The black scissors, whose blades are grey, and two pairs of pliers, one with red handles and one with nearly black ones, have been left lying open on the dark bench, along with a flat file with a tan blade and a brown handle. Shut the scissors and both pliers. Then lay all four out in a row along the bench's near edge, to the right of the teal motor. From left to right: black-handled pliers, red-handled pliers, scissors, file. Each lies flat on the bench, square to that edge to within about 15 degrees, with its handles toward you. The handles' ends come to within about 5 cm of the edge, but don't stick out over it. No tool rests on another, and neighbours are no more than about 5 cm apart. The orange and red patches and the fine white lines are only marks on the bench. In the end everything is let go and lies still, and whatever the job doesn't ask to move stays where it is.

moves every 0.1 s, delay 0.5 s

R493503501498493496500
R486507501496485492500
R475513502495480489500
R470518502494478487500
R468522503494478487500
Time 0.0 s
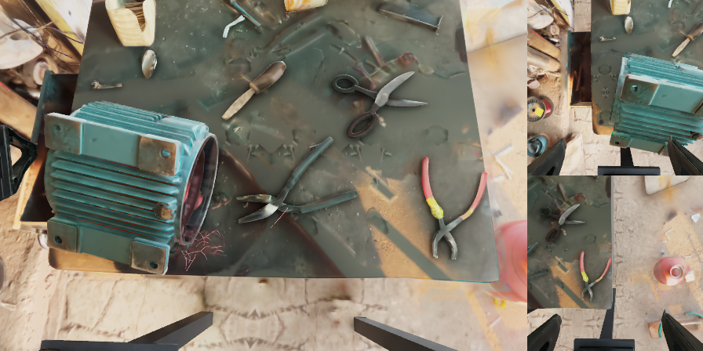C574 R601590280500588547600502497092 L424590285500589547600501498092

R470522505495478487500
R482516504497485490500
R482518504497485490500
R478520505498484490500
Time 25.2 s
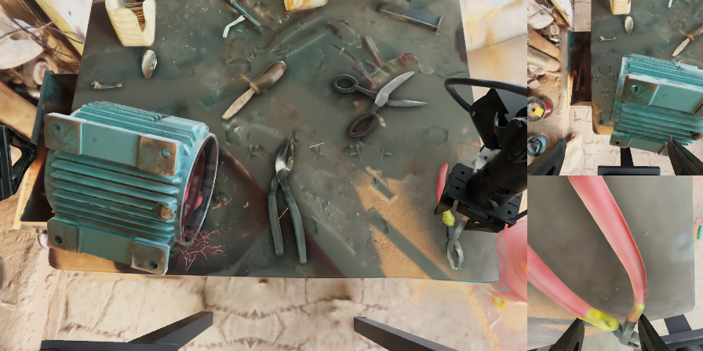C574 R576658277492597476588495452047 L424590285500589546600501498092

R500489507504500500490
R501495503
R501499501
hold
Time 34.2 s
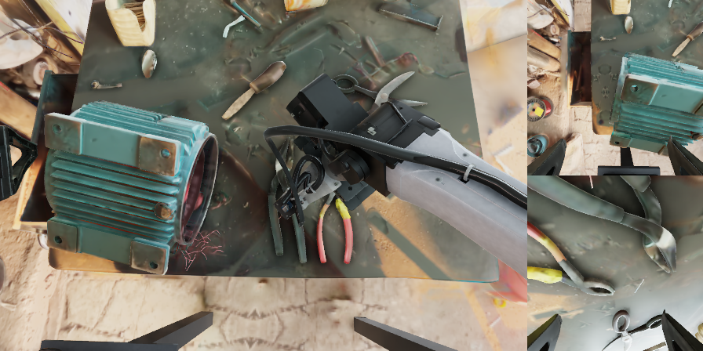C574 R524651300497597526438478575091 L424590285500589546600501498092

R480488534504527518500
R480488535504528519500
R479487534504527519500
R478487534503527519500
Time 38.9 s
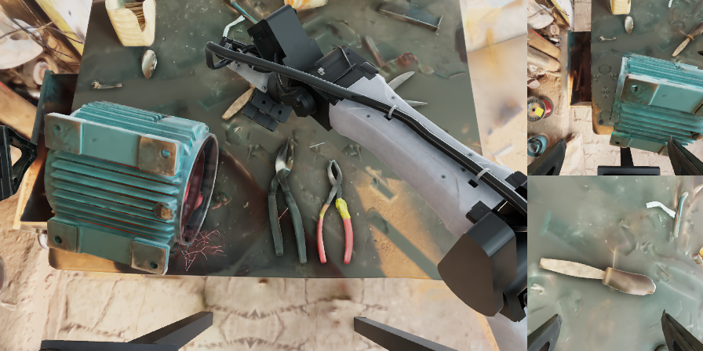C574 R497650338472582550550468580091 L424590285500589546600501498092

R495510511501501504500
R490512517502502508500
R490513519502503510500
R493515518500504510500
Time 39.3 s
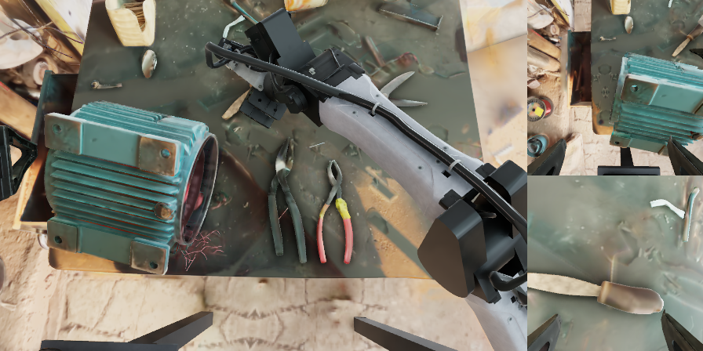C574 R496656341472583549550469581091 L424590285500589546600501498092

R495514517500505510500
R495513518500506511500
R496513517500506511496
R497515516500506510500
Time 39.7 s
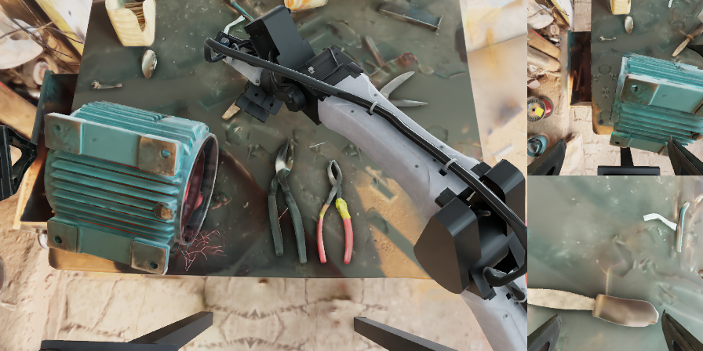C574 R493655344468579552552469580091 L424590285500589546600501498092

R498517515499506509490
R499520514498506508492
R500521514499506508488
R501517515500506509491
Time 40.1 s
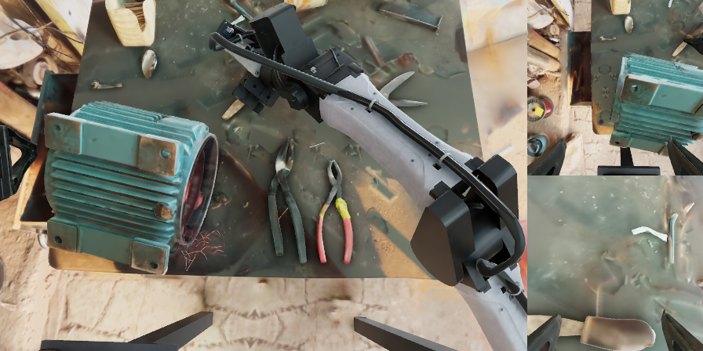C574 R491655349461573556558473576091 L424590285500589546600501498092

R506515502495498506494
R511522489490491502500
R510522487490490500500
R509509488493488500500
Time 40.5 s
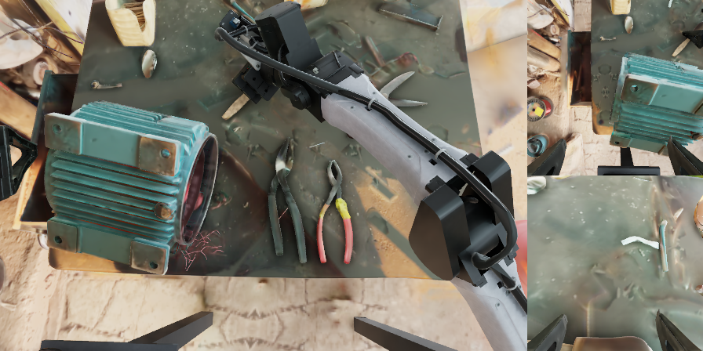C574 R490656354457568559564477573079 L424590285500589546600501498092

R511508488493488498500
R512508488494488498500
R511507491495489498500
R511507491496490498500
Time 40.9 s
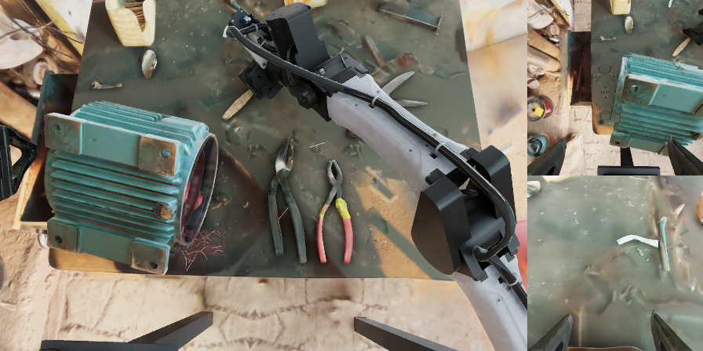C574 R491659355452567557565484574071 L424590285500589546600501498092

R509506494497493497500
R509507495498493497500
R510507496498493497500
R510507497498494497500
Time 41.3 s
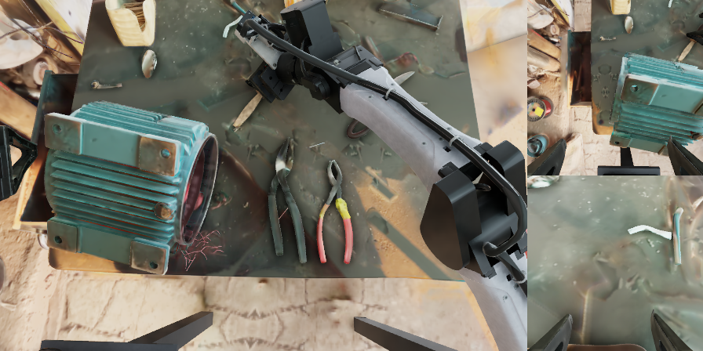C574 R494660352445570547557490582071 L424590285500589546600501498092

R509506499499496498500
R507507501500497498500
R506507501500498497500
R506507501
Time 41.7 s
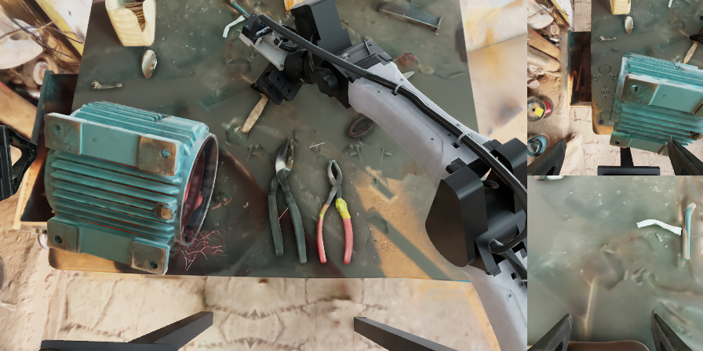C574 R496660350442571540551493586071 L424590285500589546600501498092

R505507502
R505507502
R504507503
R503507503
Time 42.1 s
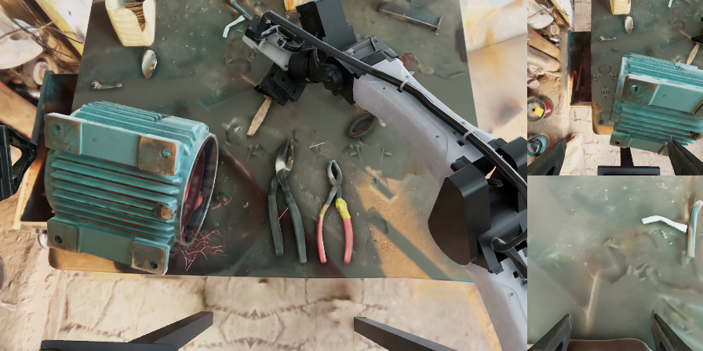C574 R497660349441572537547494588071 L424590285500589546600501498092

R502507502
R501507501
R501507500
R501507499
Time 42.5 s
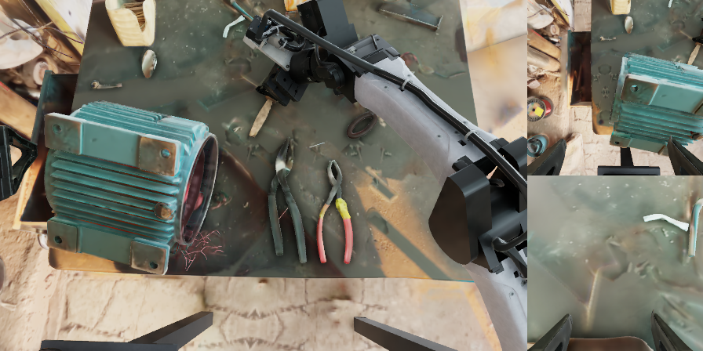C574 R498660349441573536546494589071 L424590285500589546600501498092

R501507499
R500506499
R500506499
R500506498
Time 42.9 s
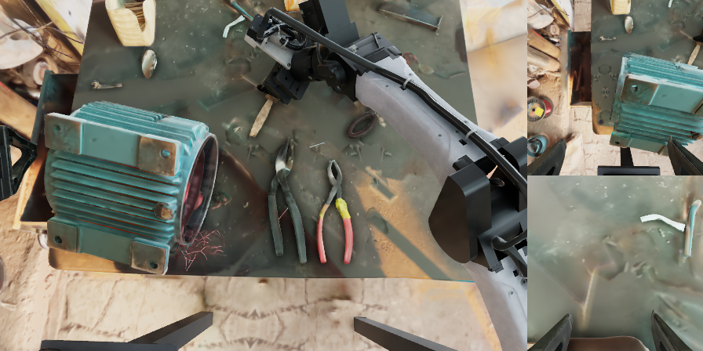C574 R498660350441572536546493589071 L424590285500589546600501498092

R500506498
R500506498
R501506498
R501506498
R501505498
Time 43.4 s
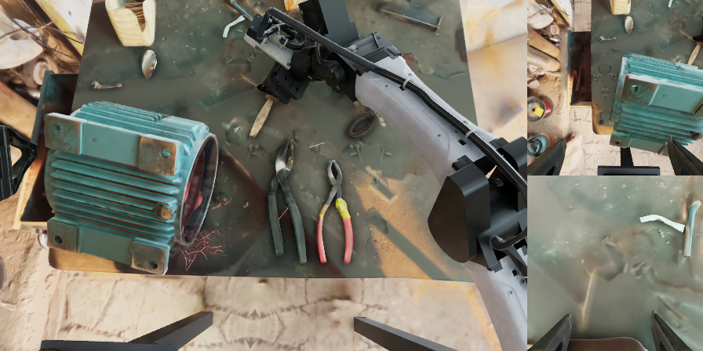C574 R498660350441572536546493589071 L424590285500589546600501498092

R501505498
R500505498
R495505496498505500479
R490504493497510501479
R498505495495514499490
R507504495493516497500
R510503495493518497500
R513502495494521496500
R515502495493524497500
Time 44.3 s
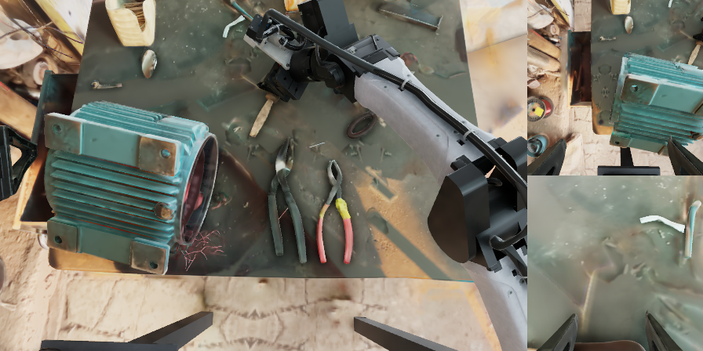C574 R497661350441571537548494588055 L424590285500589546600501498092

R516501495493525498500
R516501494493526499500
R517501493493527499500
R516500491493527500500
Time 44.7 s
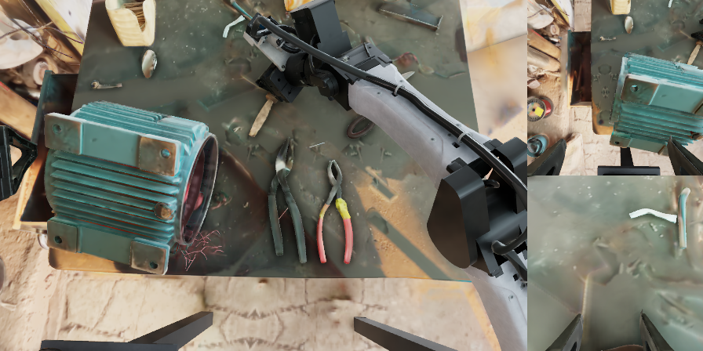C574 R498661351448573545561495579050 L424590285500589546600501498092

R514499490493526500500
R512497489493526501500
R511497488494526501500
R510496488495526502500
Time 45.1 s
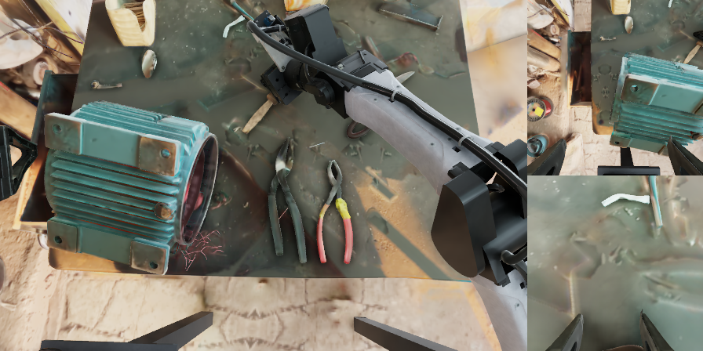C574 R501662351459575552575496566050 L424590285500589546600501498092

R509495487495525501500
R510495486495525501500
R510495487496525501500
R509495489497525501500
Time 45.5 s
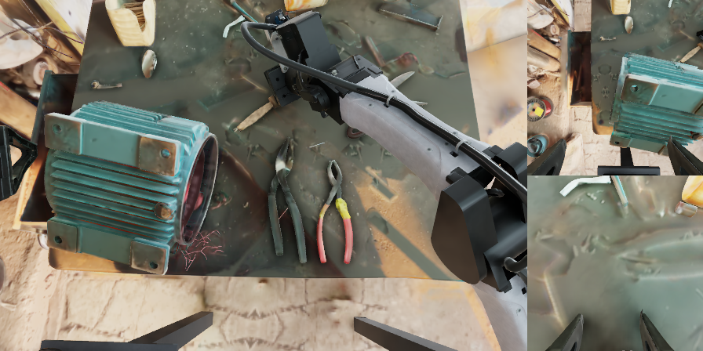C574 R506663350476579557591497542050 L424590285500589546600501498092

R508494490498525501500
R500478501501518503500
R494462510504512504500
R493458512505506505500
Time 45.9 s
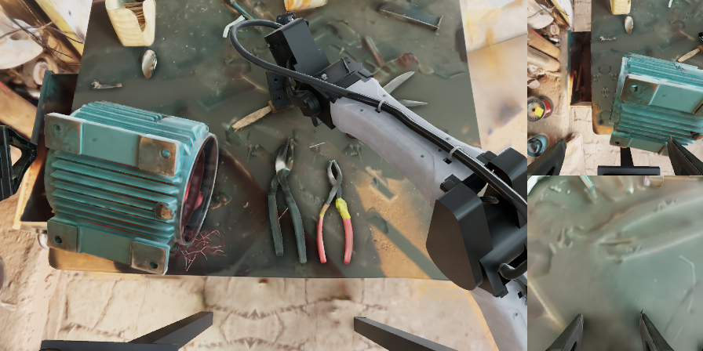C574 R509663346490581557598498519050 L424590285500589546600501498092

R492455510507504506500
R494456504504495504500
R496460500501488502500
R496463497498481501515
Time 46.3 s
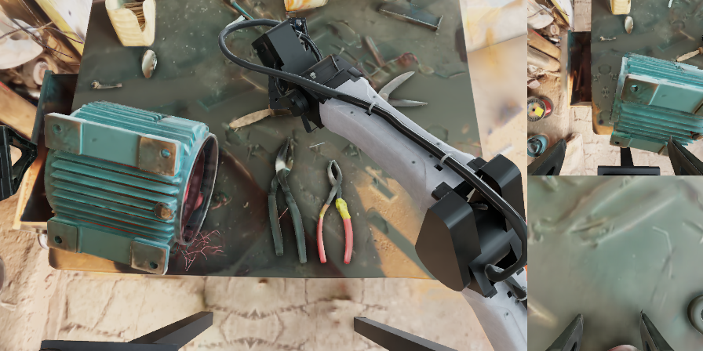C574 R512663343503585553600496502050 L424590285500589546600501498092

R496461495497477502515
R497459497498475504508
R496458496498473504500
R494458496499472505500
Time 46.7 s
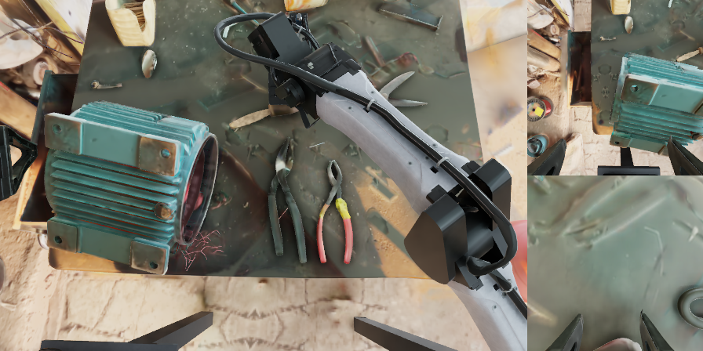C574 R512662343506586551600493500050 L424590285500589546600501498092

R493457496499471505500
R493457495500470505500
R492456496501470506500
R493456495501470507500
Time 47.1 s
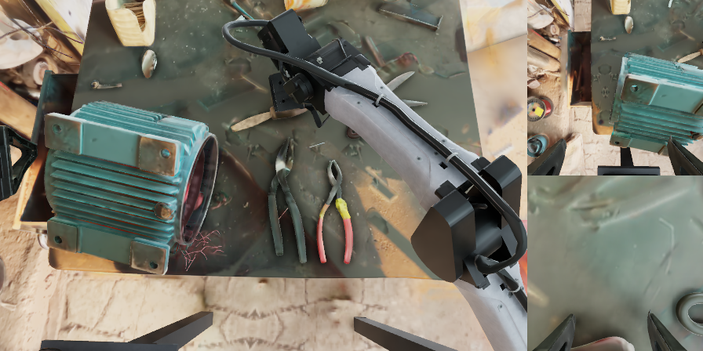C574 R514663341500590543598490520065 L424590285500589546600501498092

R493456495502470508500
R492455496503470509500
R493455495504470509500
R492454495505470509500
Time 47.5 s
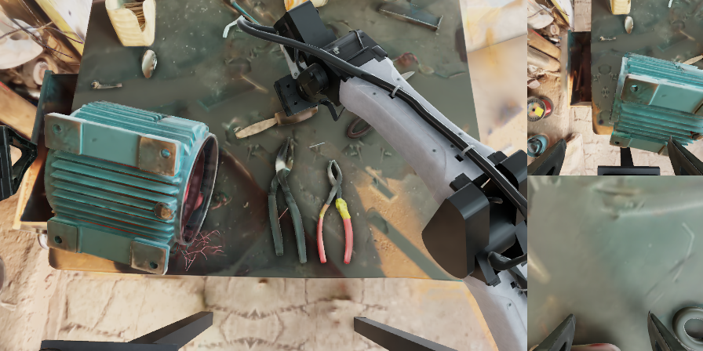C574 R515663339490593534588492546065 L424590285500589546600501498092

R492454495505470510500
R492453495506470511500
R491452498507470513500
R490456498508470513500
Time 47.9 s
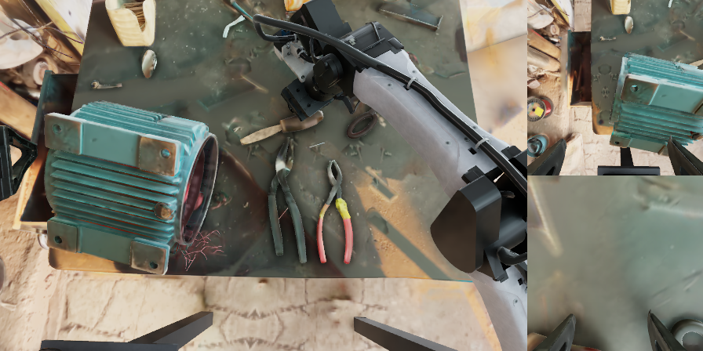C574 R516663337482595526576496565065 L424590285500589546600501498092

R489459500509471514500
R487460502509477513500
R487461502508485511500
R487461504507491509500
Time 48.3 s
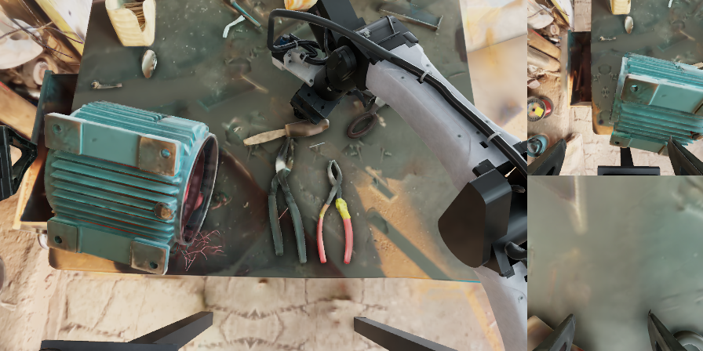C574 R518664335473595517557501582065 L424590285500589546600501498092

R488462504506494508500
R488462506507496509500
R488466506506497509500
R491469505505498507500
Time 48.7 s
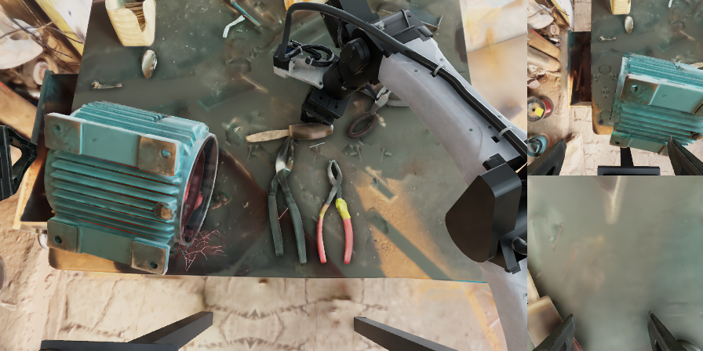C574 R518663333464593511537503593065 L424590285500589546600501498092

R494471504505499505500
R496475504505499504500
R498481503504500502500
R500489502
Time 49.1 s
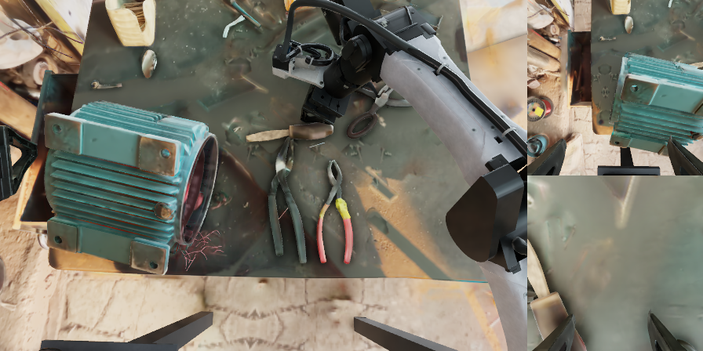C574 R517661333462592509532504595065 L424590285500589546600501498092

R501498501
R501503500
R501504500
R502505499
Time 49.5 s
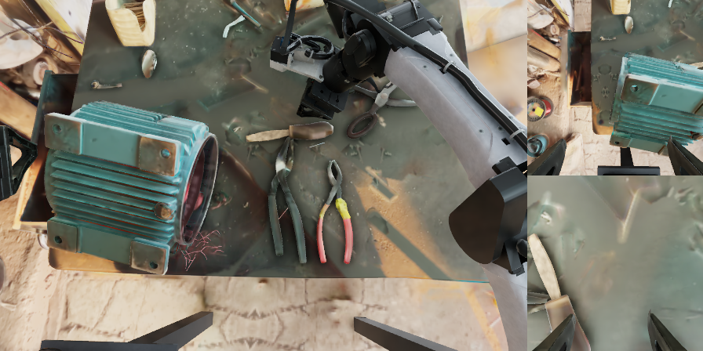C574 R515655333457590512530502595065 L424590285500589546600501498092

R502504499
R502504499
R502504499
R502503499
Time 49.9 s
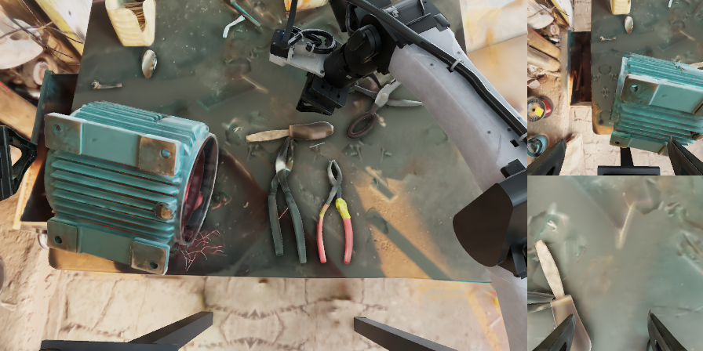C574 R515652334456589514530500595065 L424590285500589546600501498092

R502503499
hold
hold
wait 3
R504495491499494496500
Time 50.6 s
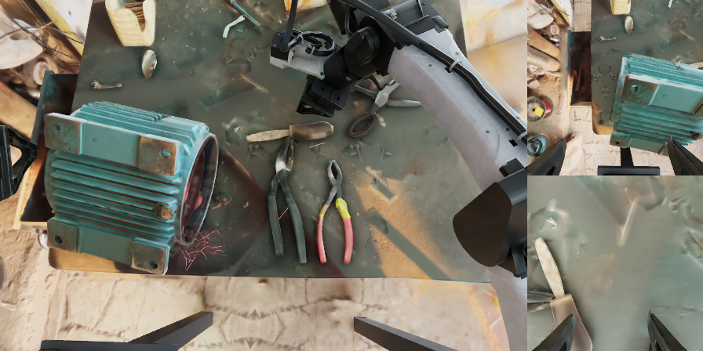C574 R515654334456589512530501595065 L424590285500589546600501498092

R508491481498488492500
R511489474500483489500
R510489474503480489500
R510496474502480489500
R506503475500481489500
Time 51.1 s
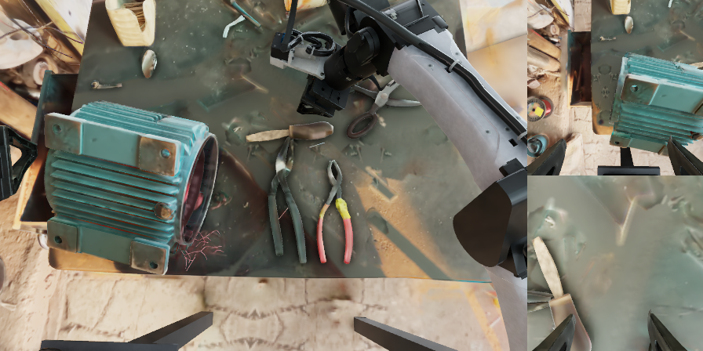C574 R515654333457590512530501595065 L424590285500589546600501498092

R499516483499486492500
R495524489499490494500
R495520491498494496500
R493520495499496498500
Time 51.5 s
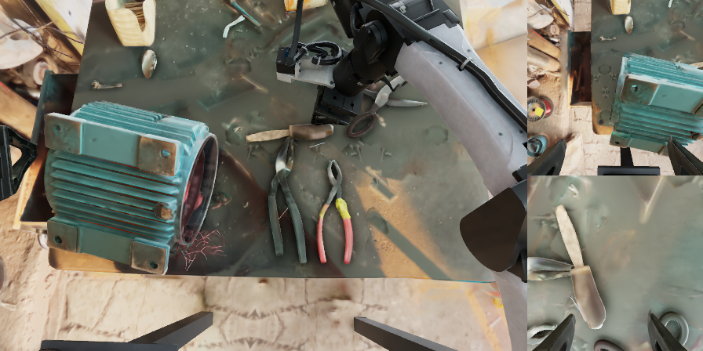C574 R521651326466594505518502598065 L424590285500589546600501498092

R492522495499497499500
R493524494498497498500
R494518493497497498500
R493516495498497499500
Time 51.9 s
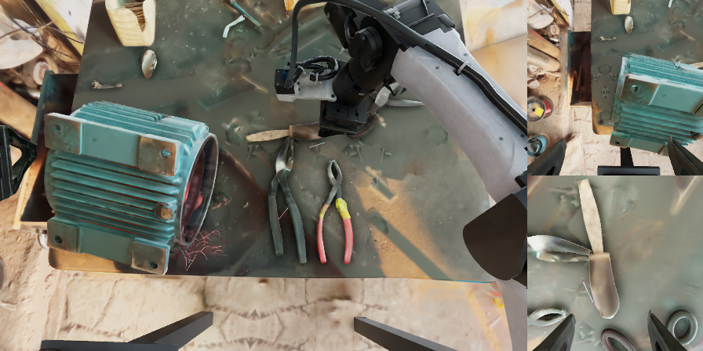C574 R522653322473596502506500600065 L424590285500589546600501498092

R493518495498498499500
R492521494497498499500
R493522492496498498500
R493521493497498499500
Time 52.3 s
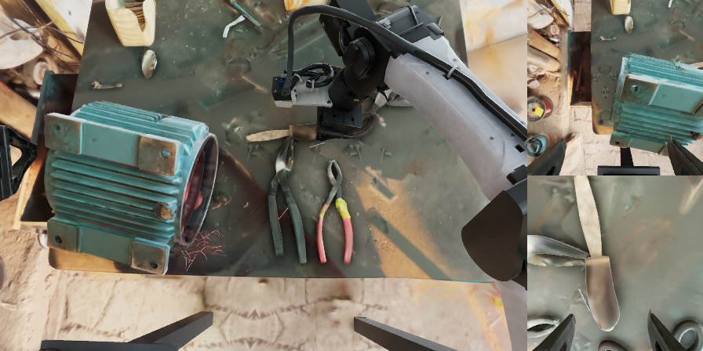C574 R522657322473596502506499600065 L424590285500589546600501498092

R494523494497498498500
R495522492496498498500
R495518493496498498500
R495518493496498498500
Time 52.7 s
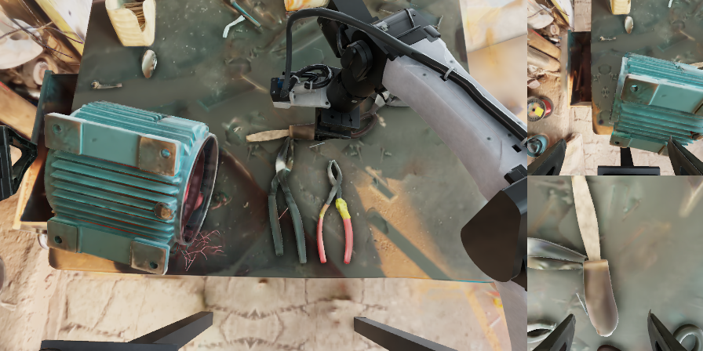C574 R521657322472596503505498600065 L424590285500589546600501498092

R495518493496498498500
R495518493496498498500
R495518493496498498500
R496518494496499498500
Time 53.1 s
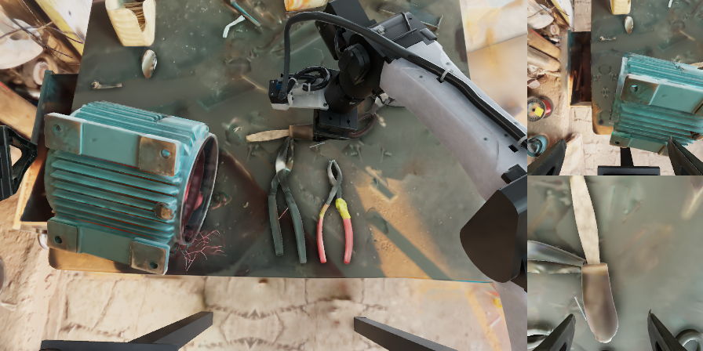C574 R520659322472596503505498600065 L424590285500589546600501498092

R498514496497499499500
R500505500
R500498502
R500497502
R500498502
hold
